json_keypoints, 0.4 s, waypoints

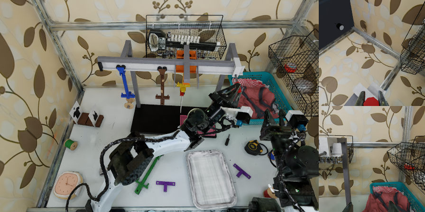R 259 -325 367, 98 -7 18, -7 -100 0, 40. L 339 -214 407, 51 -68 53, -4 -63 -77, 14. Camera -115 49 881, 62 2 -78, 0 -100 -2
{"right": {"points": [141.7, -316.7, 345.3, 261.5, -295.1, 367.3, 257.2, -355.2, 367.0]}, "left": {"points": [277.4, -132.4, 343.8, 337.9, -224.7, 393.9, 339.2, -203.2, 420.3]}}

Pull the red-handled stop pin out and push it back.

{"right": {"points": [141.6, -316.7, 345.6, 261.4, -295.2, 367.5, 257.2, -355.1, 367.2]}, "left": {"points": [250.3, -128.6, 347.8, 311.8, -217.6, 400.5, 312.7, -205.4, 416.3]}}
